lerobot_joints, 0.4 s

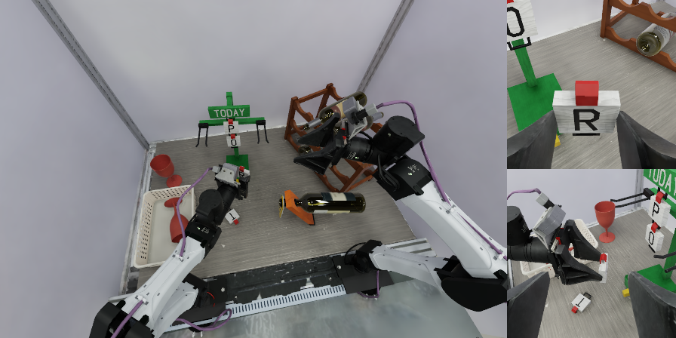R joints 23 65 74 -5 -44 9, 264 -63 431, 39 92 5, 92 -38 -12, 69. L joints -34 63 34 27 -1 -1, 325 96 244, 84 -53 -4, -53 -85 2, 49. Camera -27 107 824, 53 -8 -84, -17 -99 -1
{"right_j1.pos": 22.9, "right_j2.pos": 64.8, "right_j3.pos": 73.6, "right_j4.pos": -4.6, "right_j5.pos": -43.8, "right_j6.pos": 9.3, "right_grip.pos": 78, "left_j1.pos": -33.7, "left_j2.pos": 63.0, "left_j3.pos": 34.3, "left_j4.pos": 26.6, "left_j5.pos": -1.0, "left_j6.pos": -0.6, "left_grip.pos": 56}

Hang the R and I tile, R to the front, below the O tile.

{"right_j1.pos": 34.6, "right_j2.pos": 64.2, "right_j3.pos": 90.7, "right_j4.pos": -37.8, "right_j5.pos": -11.8, "right_j6.pos": 0.4, "right_grip.pos": 80, "left_j1.pos": -39.8, "left_j2.pos": 79.4, "left_j3.pos": 32.7, "left_j4.pos": 47.3, "left_j5.pos": -29.8, "left_j6.pos": -0.6, "left_grip.pos": 48}
